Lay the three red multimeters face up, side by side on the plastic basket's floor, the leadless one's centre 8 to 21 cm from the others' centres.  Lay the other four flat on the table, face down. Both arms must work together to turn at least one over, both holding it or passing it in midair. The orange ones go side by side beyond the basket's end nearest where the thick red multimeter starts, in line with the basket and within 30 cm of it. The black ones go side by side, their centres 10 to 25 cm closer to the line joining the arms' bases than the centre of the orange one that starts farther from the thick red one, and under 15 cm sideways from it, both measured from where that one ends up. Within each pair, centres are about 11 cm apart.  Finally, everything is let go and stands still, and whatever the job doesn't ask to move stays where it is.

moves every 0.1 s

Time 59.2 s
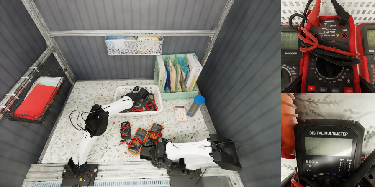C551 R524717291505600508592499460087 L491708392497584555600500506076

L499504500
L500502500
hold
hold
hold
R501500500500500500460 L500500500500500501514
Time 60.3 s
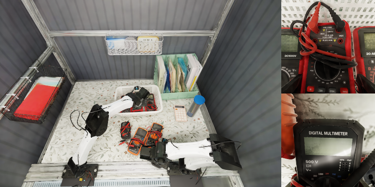C551 R524717291505600508592499460066 L492707393497583556600499507085

L497507495497500502500
L497506495498500502500
R500494499500500502490 L498501495
R500488498500500503490 L499495495
R497483493499501510490 L499487493
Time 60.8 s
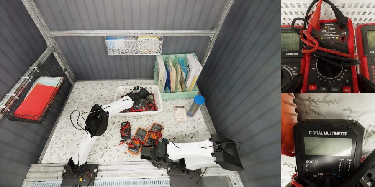C551 R524716290502600508592501460066 L491707392496584555600501507085

R495481489497501517490 L500478493
R493481486496502522490 L502469492
R495484483495502523490 L502462492
R494485482495502522490 L499459491501500495500
R491485483495502523490 L496456489501500492500
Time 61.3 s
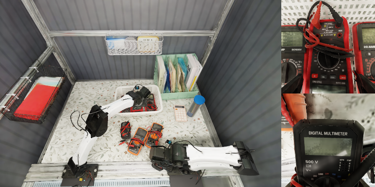C551 R523709286473596504587526459066 L491702390495584553600502506085

R488481487494501524490 L494455488501501487500
R485477491494501525490 L492457487501502483500
R483471497493499525490 L494464487501503480500
R481466502493497525490 L495468491501503478500
R480463508495493523490 L498470494502503476500
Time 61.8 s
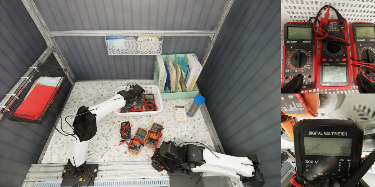C551 R521702285447585499575546451066 L486693384508585552599488505085

R478459508496488522490 L501470494502503476500
R476453511498484522490 L502468493503504475500
R475447513500481524490 L503467493503504475500
R477447515502480524490 L502467493503504474500
R479449515503479525490 L502466494504504474500
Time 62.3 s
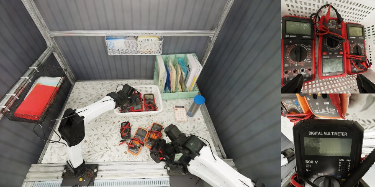C551 R517691294435575491568553450066 L483689380527582550594467504085

R483452515504479524490 L502467494504505475500
R486454516505480524490 L503467493504505475500
R489456517506481524490 L503466493504505475500
R491458518507482524490 L502466492504506475500
R491458521508483524490 L502466492504506475500
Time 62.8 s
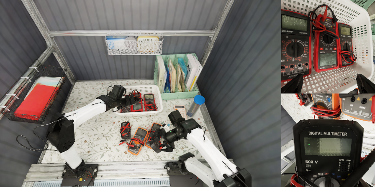C551 R516681303424562479564564458066 L479685377545575549585447503085

R490458525509485525490 L502465491504506475500
R487459528510487526490 L502465490504506475500
R485459530511490527490 L502465489504506475500
R480462532512494527490 L501465489505507475500
R477464535513498527490 L501464489505507475500
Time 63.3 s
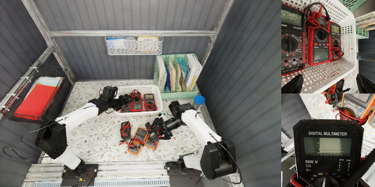C551 R513673315416546472553578469066 L476681374562563547570429503085

R474469532513501525490 L500464489505507475500
R473472533514503523490 L500463488505507475500
R474474530513504521490 L500463488505508475500
R475477524510504519490 L500462487505508475500
R477478519509503517490 L499463486505508476500
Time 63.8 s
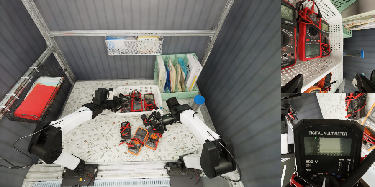C551 R506670325408535482539589474066 L473677372576548544552415504085

R478477518509503517490 L498463484505508476500
R479476518510502516490 L498463484505509476500
R479476517511502516490 L498464484505509476500
R479474516512501515490 L498465483505510476500
R479474515513501515490 L497466482505510477500
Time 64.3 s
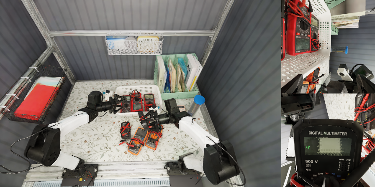C551 R500671330404527490529592475066 L470673369586531540531405506085

R479473516514501515490 L497466481506510478500
R479473516515502514490 L497467481506510479500
R478473518516503514490 L497469481506510480500
R477475520517504514490 L498471481506509481500
R476477522517505514490 L502474481506509484500
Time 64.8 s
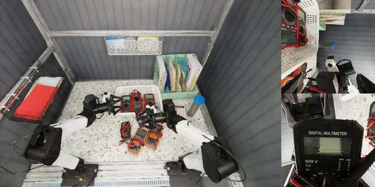C551 R493670335402518496519596479066 L469669365593512536510401507085

R477477521517506513490 L506479481505508487500
R480474518517505512490 L507483483505507490500
R483472515517505512490 L508485484506506493500
R485473513516504511490 L510488485506505496500
R487476510514503511490 L510490486505505497500
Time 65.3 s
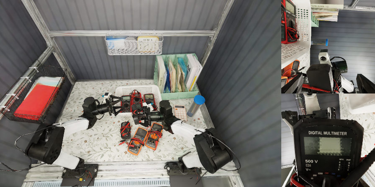C551 R488670340401512503511598485066 L471666363594504533502400506085

R488478509514503510490 L509492487504504498500
R488478507513503510490 L507493488504503498500
R488477507514503509490 L507493489504502498500
R489477506513502509490 L506493489505502498500
R492477505512502508490 L504492491505502498500
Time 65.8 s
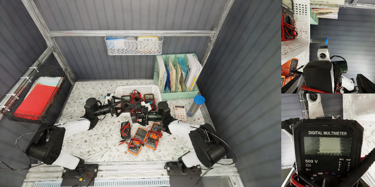C551 R485670342401508507508599488066 L474666361595504532502400507085

R494477503511501508490 L502492492505502498500
R496477501511500507490 L500492492505502498500
R496479500511500507490 L500492492505502499500
R496480500510499506490 L501493492505502499500
R496480500510499506490 L501493492505502499500
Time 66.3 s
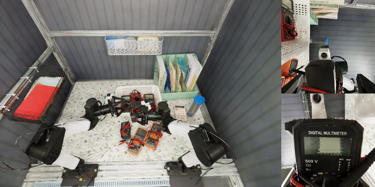C551 R484669343401507508506599490066 L474666361595504532501400507085

R496482500509499505490 L501492492505502499500
R497483500508500505490 L500492494504502499500
R498486501507500504490 L500491496504501499500
R499488502505500503490 L500494497503501499500
R500492502504500502490 L500497498
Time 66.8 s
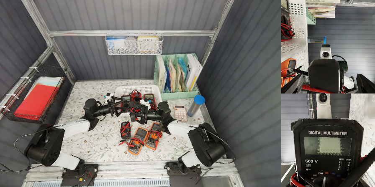C551 R483666343400502507502600496066 L474664360595501532500400503085

R500495502
R500497502
R500498502
hold
hold
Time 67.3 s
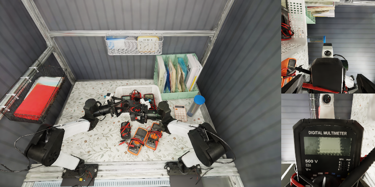C551 R483664343400501507501600498066 L474664359595501531500400502085

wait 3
L505504498498500501500
L511506496497500502500
L517506493497500502500
L518506494497499501500
L514504497498497501500
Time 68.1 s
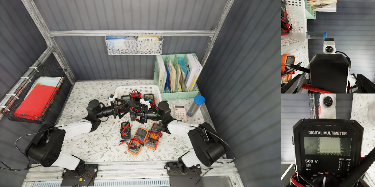C551 R483664343400501507501600498066 L480665356596502527501400503085

L511503500498496501500
L508502501498496501500
L507502501498496501500
L506502501498497501500
L506501501499497500500
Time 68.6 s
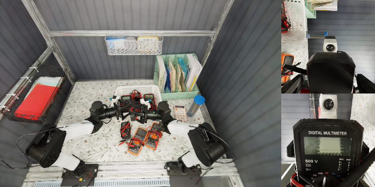C551 R483664343400501507501600498066 L484665354596503528502400504085

L507501501
L506501501
L503501502
L500500504499497500500
L499501504
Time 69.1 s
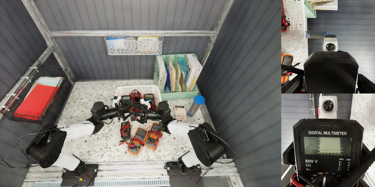C551 R483665343400501507501600498066 L486665353596503528502400504085

L499500504
L500500503
L500500503
hold
hold
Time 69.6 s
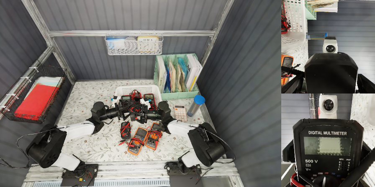C551 R483665343400501507501600498066 L485665354595503530502400504085

hold
L500500500499500500460
L500500500499500500460
L500500500499500500460
L500501500499501500460
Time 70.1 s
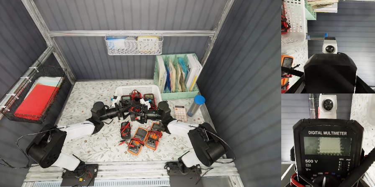C551 R483665343400501507501600498066 L485665354595503531502400504066

L500501500499501500460
L500501500499501500460
hold
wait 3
R500500500500500500521
R500500500500500500521
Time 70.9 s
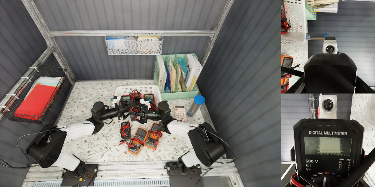C551 R483665343400501507501600498067 L485665354595503531502400504066

R500500500500500500519
R500502499 L501497500
R500503499 L501495500503500499490
R501503499 L501495501503499499490
R513503497 L489495501503499499490
R526503495 L478495501503499499490
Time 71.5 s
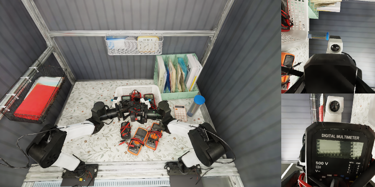C551 R484664344400501508501600499086 L485667354595505530503400508066

R526506491497501495500 L469498499503500504490
R519509486496501492500 L463501495503500508490
R508512483495501488500 L466505491502502512490
R504520483492502485500 L470511488501503515490
R501525485491504482500 L474518488498504517490
